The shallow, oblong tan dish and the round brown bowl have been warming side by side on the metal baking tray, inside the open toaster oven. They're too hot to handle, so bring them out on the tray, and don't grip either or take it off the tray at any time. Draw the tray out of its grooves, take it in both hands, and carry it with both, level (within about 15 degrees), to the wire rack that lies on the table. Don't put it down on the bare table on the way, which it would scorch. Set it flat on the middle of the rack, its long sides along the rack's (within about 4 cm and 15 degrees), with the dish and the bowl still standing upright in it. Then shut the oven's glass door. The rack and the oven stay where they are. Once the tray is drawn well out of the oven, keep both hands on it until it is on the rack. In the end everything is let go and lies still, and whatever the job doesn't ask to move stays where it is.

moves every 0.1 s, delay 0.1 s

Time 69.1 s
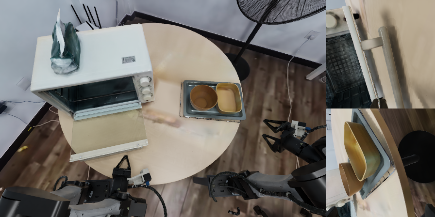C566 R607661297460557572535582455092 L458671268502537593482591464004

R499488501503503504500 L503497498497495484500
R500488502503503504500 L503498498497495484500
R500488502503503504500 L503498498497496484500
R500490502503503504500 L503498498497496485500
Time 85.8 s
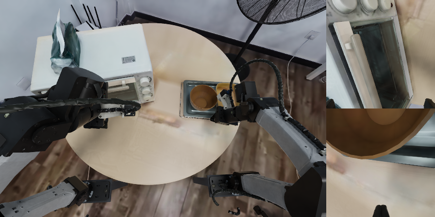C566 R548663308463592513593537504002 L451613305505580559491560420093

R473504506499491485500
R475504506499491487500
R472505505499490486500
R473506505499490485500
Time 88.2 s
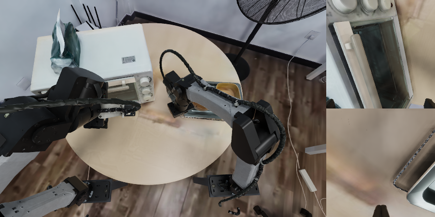C566 R516672317499600498590502544002 L451613305505580559491560420093

R501502499500499497500
R501502499
hold
hold
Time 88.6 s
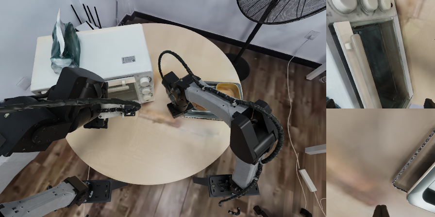C566 R516673317502600498589499545002 L451613305505580559491560420093

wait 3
R500502500
R500505500
R500505500
R500508500
R500511500
R501512500
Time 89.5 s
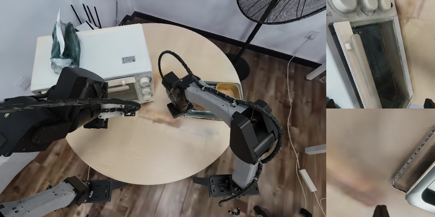C566 R516673317501600499589499545002 L451613305505580559491560420093

R502515499
R502515499
R502514499
R502514500
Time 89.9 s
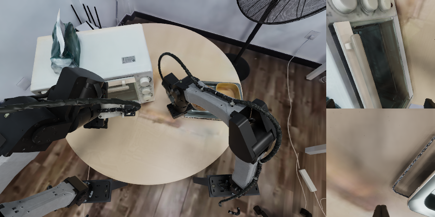C566 R516676317502600499589499545002 L451613305505580559491560420093

R502515500
R502513500
R503513499
R502512499
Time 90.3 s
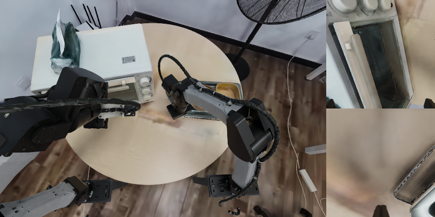C566 R516678317502600499589499545002 L451613305505580559491560420093

R503512499
R502512500
R503512499
R503512499
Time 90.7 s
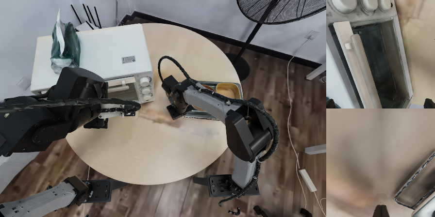C566 R516679317501600499589499545002 L451613305505580559491560420093

R503511499
R503511499
R503511499
R503512498
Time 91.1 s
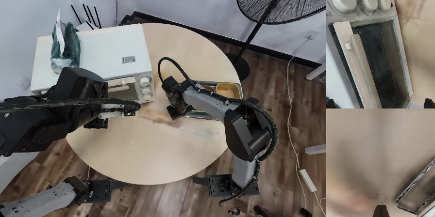C566 R516681317501600499589499545002 L451613305505580559491560420093

R503512499
R503512499
R503510499
R503509498
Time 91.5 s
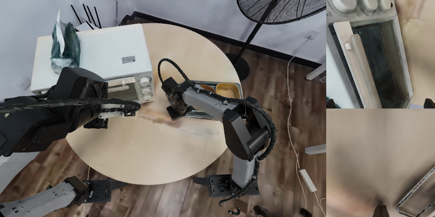C566 R516682317501600499589499545002 L451613305505580559491560420093

R503507498
R503507498
R503507498
R503507498
R500500500
hold
R500499500
hold
R502499501
R503499501
R506499502
R507500502
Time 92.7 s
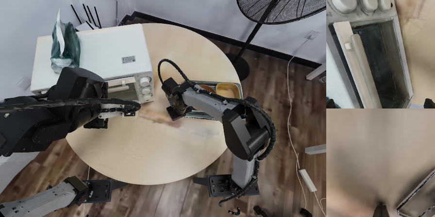C566 R516682317501600499589499546002 L451613305505580559491560420093

R510500503
R512500504
R515500505
R517500505
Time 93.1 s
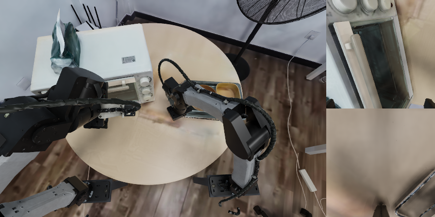C566 R517682318500600498589500546002 L451613305505580559491560420093

R516500505
R517500504
R519500505
R521500506501502498500
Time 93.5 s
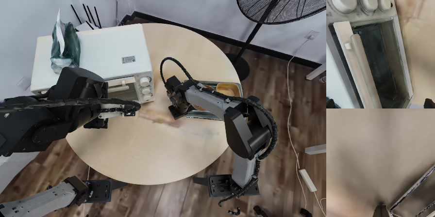C566 R518682319499600498588502547002 L451613305505580559491560420093

R520500505502502497500
R518500504502501497500
R516500503501501497500
R515500503501502497500
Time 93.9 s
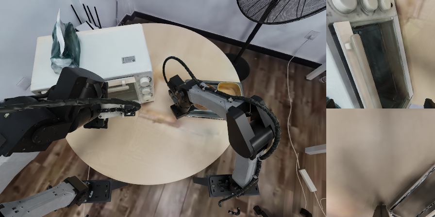C566 R520682320498600498588503547002 L451613305505580559491560420093

R514499502501502497500
R512499502501502497500
R508497500501502497500
R505494498501502497500
R501487496501502497500
R498480493501502497500
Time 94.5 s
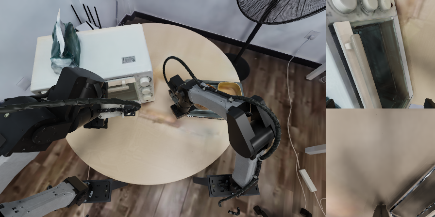C566 R520682320498600498588502547002 L451613305505580559491560420093

R497467489501502497500
R493455488
R492443486503502501500
R493437483503503501500
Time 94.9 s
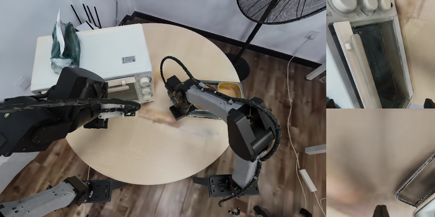C566 R518676316502600497588499548002 L451613305505580559491560420093

R497444483502503501540
R500454483501503500540
R503469487500503500540
R503479492500503500540
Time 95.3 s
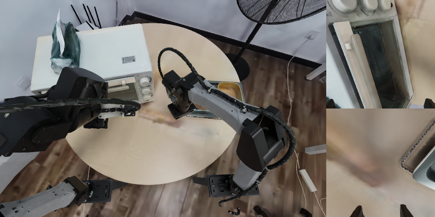C566 R517664312502600498588499547050 L451613305505580559491560420093

R502483496501502501540
R500484499502502502524
R499484500503502502509
R498484501503502502500
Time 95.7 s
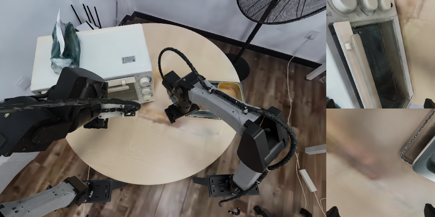C566 R518664311503600496589499546092 L451613305505580559491560420093

R498485501503501502500
R499489501502501502500
R500496499
hold
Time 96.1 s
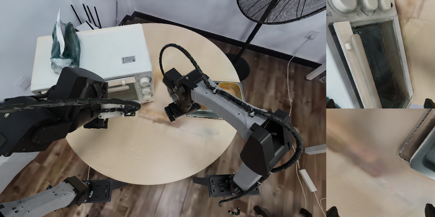C566 R517659311501600499589499545092 L451613305505580559491560420093

hold
R500502500
hold
hold
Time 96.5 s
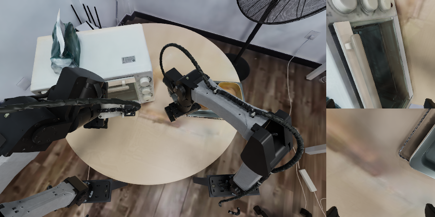C566 R517659311501600499589499545092 L451613305505580559491560420093

hold
hold
hold
hold
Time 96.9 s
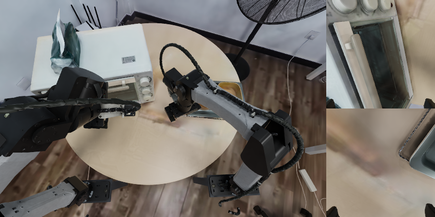C566 R517659311501600499589499545092 L451613305505580559491560420093

hold
hold
hold
hold
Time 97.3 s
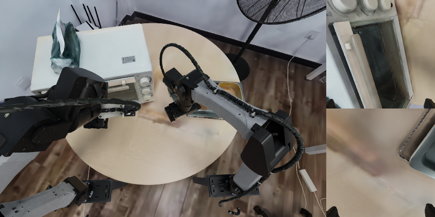C566 R517659311501600499589499545092 L451613305505580559491560420093

hold
hold
hold
hold
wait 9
done
